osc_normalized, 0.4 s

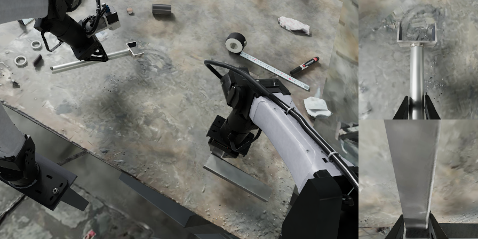R 276 -89 67, -15 -3 -99, -1 -100 4, 30. L 357 318 73, 33 -44 -83, -53 -82 22, 20. Camera 2 -3 716, 42 6 -91, 46 -88 15

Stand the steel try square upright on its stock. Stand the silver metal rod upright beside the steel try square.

[0.267, 0.385, 0.225, -0.025, -0.342, 0.441, 1.00, -0.010, 0.109, 0.200, -0.302, 0.364, 0.464, 1.00]
